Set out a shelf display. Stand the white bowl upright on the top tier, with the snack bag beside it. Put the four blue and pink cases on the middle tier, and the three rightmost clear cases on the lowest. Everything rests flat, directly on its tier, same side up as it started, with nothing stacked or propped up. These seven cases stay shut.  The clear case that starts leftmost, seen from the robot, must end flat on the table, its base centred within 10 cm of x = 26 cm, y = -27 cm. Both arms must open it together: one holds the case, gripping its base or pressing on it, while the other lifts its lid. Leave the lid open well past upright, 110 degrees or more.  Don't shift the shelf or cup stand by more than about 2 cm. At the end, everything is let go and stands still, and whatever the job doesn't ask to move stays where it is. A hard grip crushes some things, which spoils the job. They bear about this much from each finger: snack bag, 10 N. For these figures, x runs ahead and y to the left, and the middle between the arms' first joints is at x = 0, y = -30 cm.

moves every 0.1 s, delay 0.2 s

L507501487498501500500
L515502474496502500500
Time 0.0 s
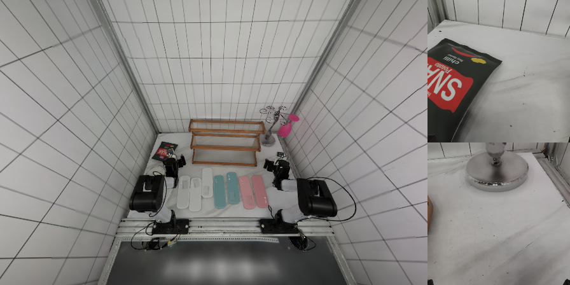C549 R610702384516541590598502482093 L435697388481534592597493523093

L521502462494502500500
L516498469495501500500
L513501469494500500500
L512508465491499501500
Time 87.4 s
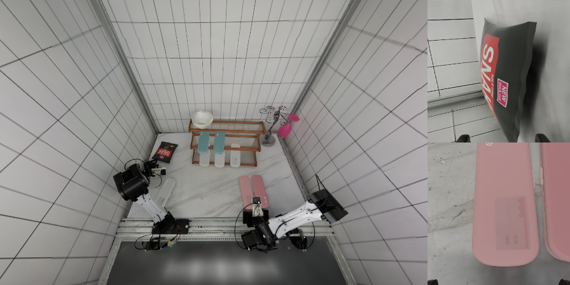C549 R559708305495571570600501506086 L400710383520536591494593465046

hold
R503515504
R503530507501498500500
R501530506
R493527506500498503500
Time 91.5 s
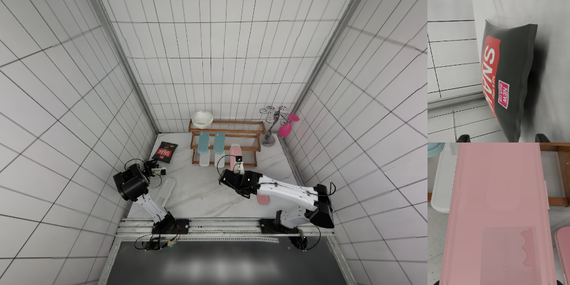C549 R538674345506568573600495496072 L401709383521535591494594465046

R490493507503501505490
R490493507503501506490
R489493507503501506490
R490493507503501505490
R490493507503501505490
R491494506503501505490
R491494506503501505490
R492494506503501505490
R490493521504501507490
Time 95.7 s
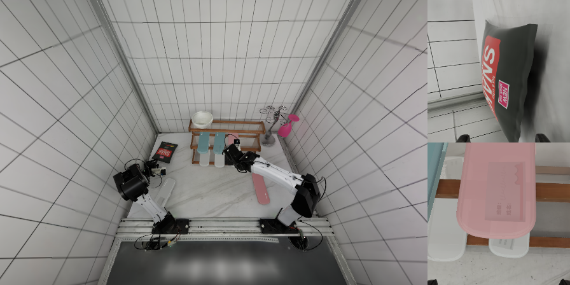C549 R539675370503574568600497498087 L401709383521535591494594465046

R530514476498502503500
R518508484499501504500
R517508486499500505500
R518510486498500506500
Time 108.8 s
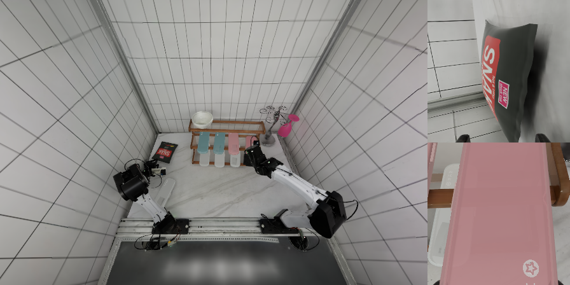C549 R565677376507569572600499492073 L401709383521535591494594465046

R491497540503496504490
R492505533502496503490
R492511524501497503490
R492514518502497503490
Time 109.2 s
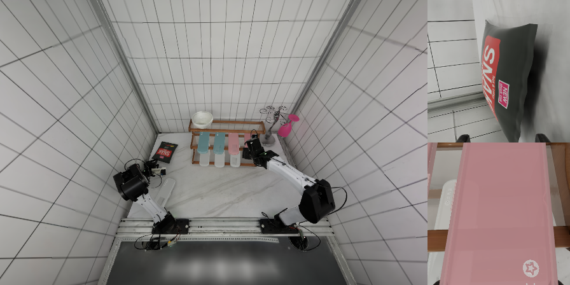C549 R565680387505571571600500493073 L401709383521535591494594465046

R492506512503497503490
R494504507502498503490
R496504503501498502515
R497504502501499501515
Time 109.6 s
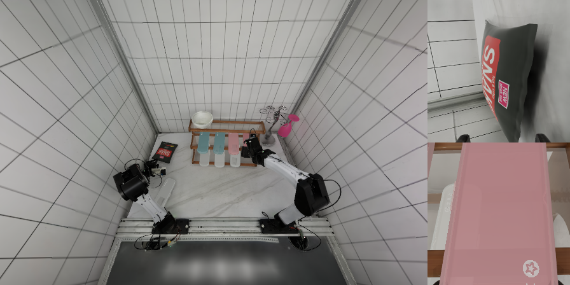C549 R564683391503570571600501494073 L401709383521535591494594465046

R498504501500499500513
R499504500
R499498487
R499491473499499499500
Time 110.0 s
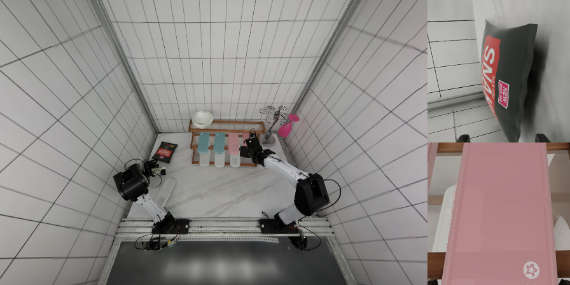C549 R564683391503570571600501494086 L401709383521535591494594465046

R500491474
R500482468
R500481465
R501485463
R507486459498501499500
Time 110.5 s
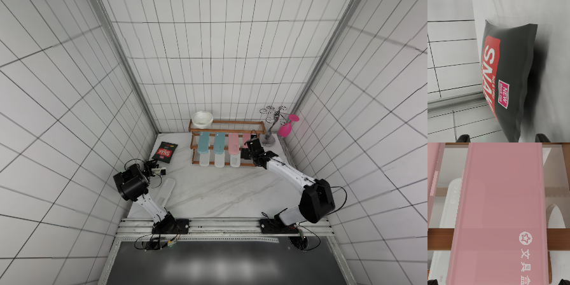C549 R563678383502570571600501496086 L401709383521535591494594465046

R514489458497502499500
R515494462496503498500
R524502469495503499500
R533511475494503499500
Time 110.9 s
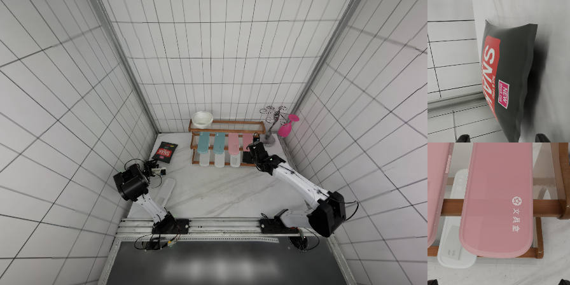C549 R565672372501570571600501497086 L401709383521535591494594465046

R538517477493502499500
R540517479493501500500
R536516480493498501500
R535517481493497501500
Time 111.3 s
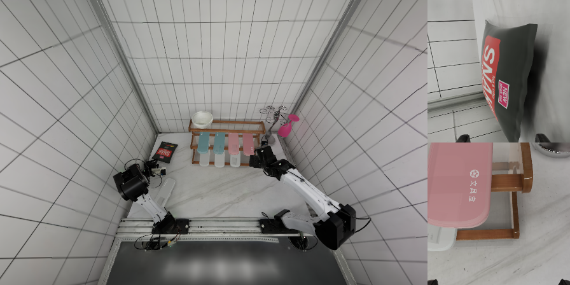C549 R575674366506573568600500491086 L401709383521535591494594465046

R520513485494496501500
R519513485495495501505
R522514485494495501505
R530516483494496501500
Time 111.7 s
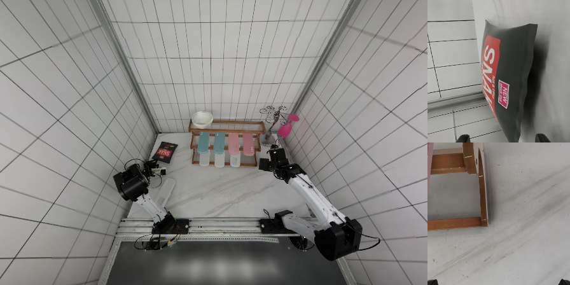C549 R588678362507577564599500489088 L401709383521535591494594465046

R520512487495496501500
R513511488496494502500
R510510489496494502500
R511510489497495502500
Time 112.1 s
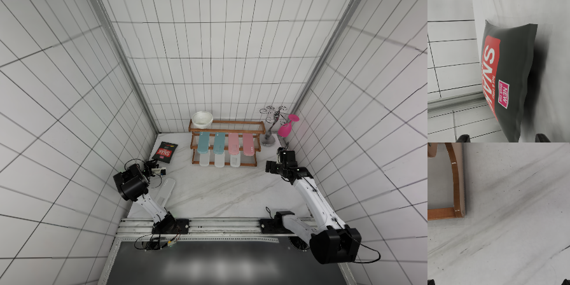C549 R599681359509580560599499487091 L401709383521535591494594465046

R509509490497496502500
R505508492498495502500
R503507493498496502500
R502507493498496502500
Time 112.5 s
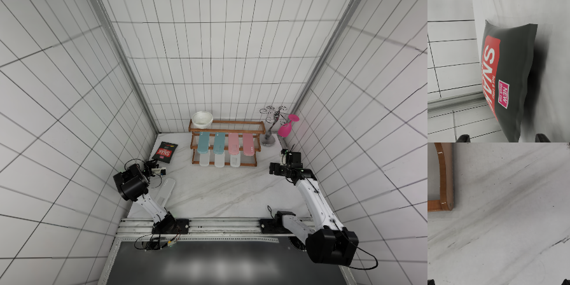C549 R604683357508581558599499487091 L401709383521535591494594465046

R501506493498496502500
R502506493498497502500
R502506493498497502500
R499506494499497502500
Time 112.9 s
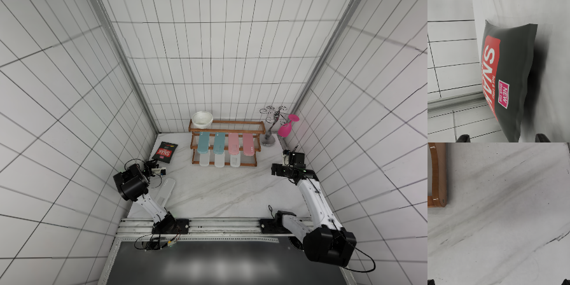C549 R607684356508582557599499488091 L401709383521535591494594465046

R496506495499497502500
R494505496499497502500
R494503497500497502500
R495502497500498502500
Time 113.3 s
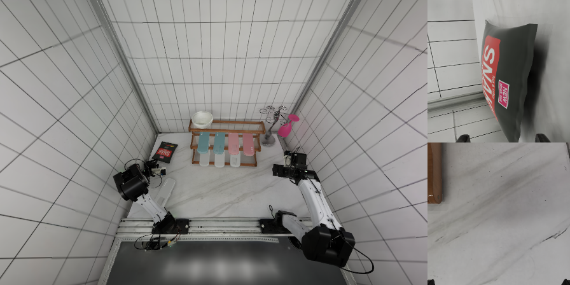C549 R608685355508582556599499488091 L401709383521535591494594465046

R495502497
R495502497
R495502497
R495502497
R495503497
R496503498
R498502499
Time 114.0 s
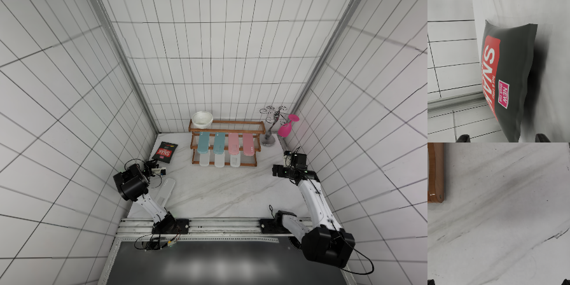C549 R607685354506582556599500489091 L401709383521535591494594465046

hold
hold
L500510505
L501520509
L502526516
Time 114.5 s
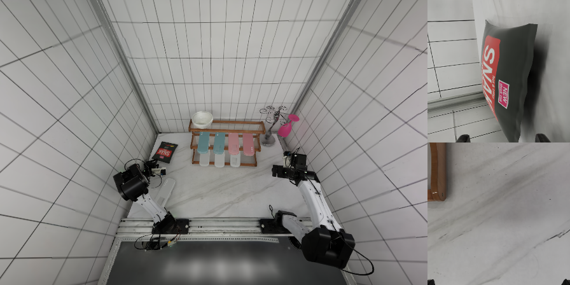C549 R607685354505582556599500490091 L400710383521535591494594465046

L501523520
L503511529503500502500
L505508531
L507508530
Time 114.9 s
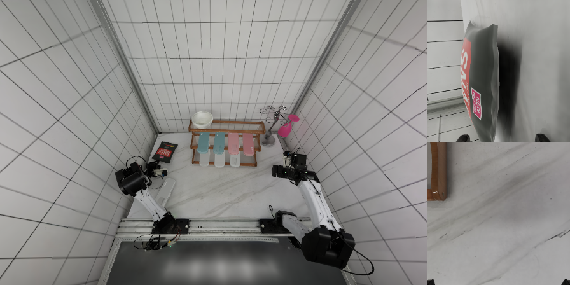C549 R607685354505583556599501490091 L400717388521535591493594466046

L508509528498498499500
L508509527497498498500
L507509527496497498500
L506506522496497497500
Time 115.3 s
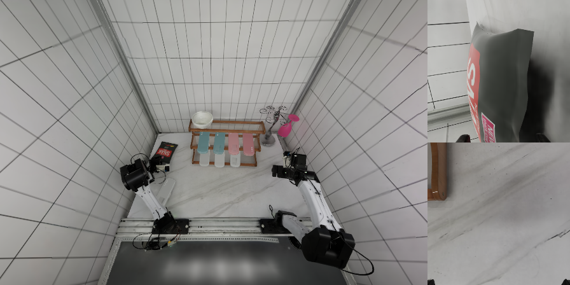C549 R607685354505583556599501490091 L402717397522533592491595469046

L505503517496498497500
L503503509497498497495
L501504505497498498495
L502504503498499498495
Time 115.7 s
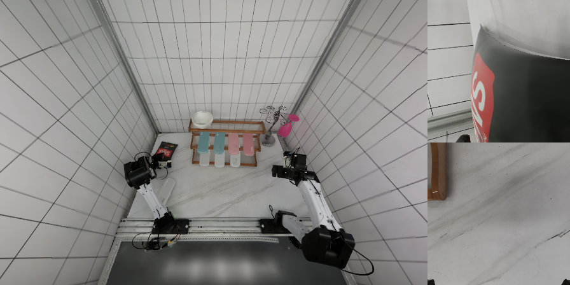C549 R607685354505583556599501490091 L404717403521534592492594467045

L502504503498499499495
L502503504499500499495
L503502504499500499495
L503502504499500499495
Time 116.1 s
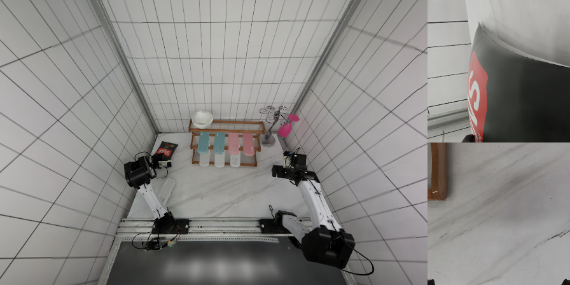C549 R607685354505583556599501490091 L403718403520535592493594466037

L503501504499500499495
L503501504499500499495
L503501504500500499495
L503501504500500500495
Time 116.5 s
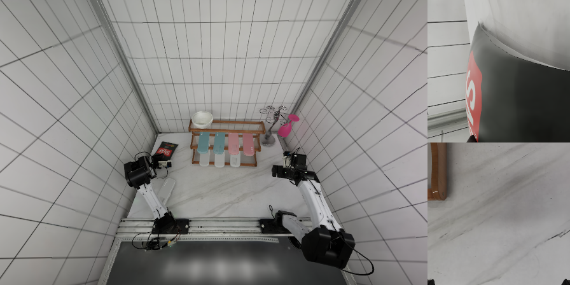C549 R607685354505583556599501490091 L403718403520535591493594466031

L503501504500500500495
L503501504500500500495
L503501504500500500495
L503501504500500500508
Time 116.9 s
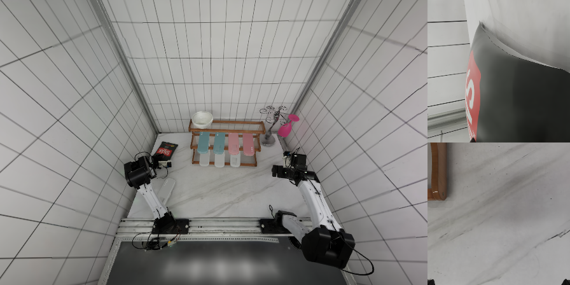C549 R607685354505583556599501490091 L403718403520535591494594466028

L502501504
L501501503
L500484501506500498500
L500468500511500497500
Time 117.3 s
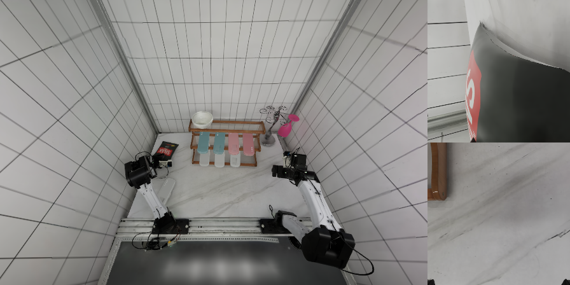C549 R607685354505583556599501490091 L404718404521535591493594466028

L501454495516500497500
L504443490518500497500
L508433480519501498500
L508425474520500500500
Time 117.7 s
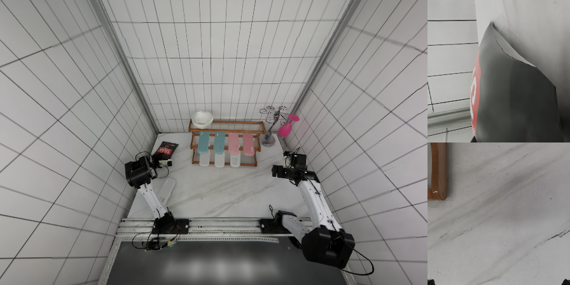C549 R607685354505583556599501490091 L405715403520529594499596471028

L509426461518499501500
L511432452515499502500
L513443452511499502500
L514451457509499502500
